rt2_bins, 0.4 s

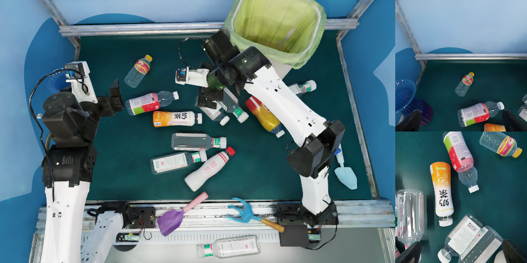R 381 48 203, 15 49 -86, 99 -9 12, 90. L 339 311 332, 93 2 -36, 2 -100 0, 89. Camera 24 55 878, 31 0 -95, -2 -100 -1

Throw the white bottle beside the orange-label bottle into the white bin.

0 125 141 97 117 139 134 0 128 128 128 128 128 128 1
